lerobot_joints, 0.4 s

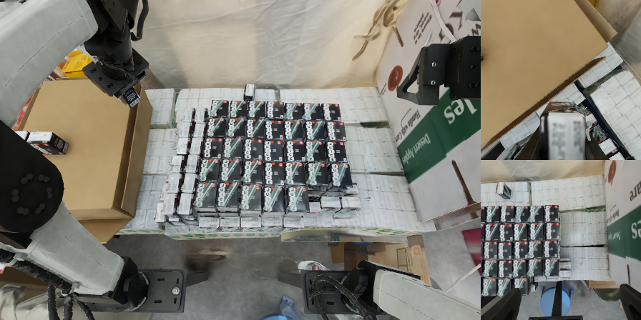R joints -13 77 98 -84 -6 -11, 275 -278 392, 46 -1 -89, -2 -100 0, 94. L joints -2 108 98 -66 -23 -54, 411 278 256, 24 39 -89, 82 -57 -3, 33. Camera 44 3 642, 43 1 -90, 1 -100 -1
{"right_j1.pos": -13.1, "right_j2.pos": 77.0, "right_j3.pos": 97.6, "right_j4.pos": -83.6, "right_j5.pos": -5.7, "right_j6.pos": -10.9, "right_grip.pos": 100, "left_j1.pos": -2.5, "left_j2.pos": 107.8, "left_j3.pos": 98.3, "left_j4.pos": -66.4, "left_j5.pos": -23.5, "left_j6.pos": -54.3, "left_grip.pos": 35}

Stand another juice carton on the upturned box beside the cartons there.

{"right_j1.pos": -13.1, "right_j2.pos": 77.0, "right_j3.pos": 97.6, "right_j4.pos": -83.6, "right_j5.pos": -5.7, "right_j6.pos": -10.9, "right_grip.pos": 100, "left_j1.pos": 4.2, "left_j2.pos": 101.6, "left_j3.pos": 92.3, "left_j4.pos": -66.5, "left_j5.pos": -25.8, "left_j6.pos": -59.1, "left_grip.pos": 30}
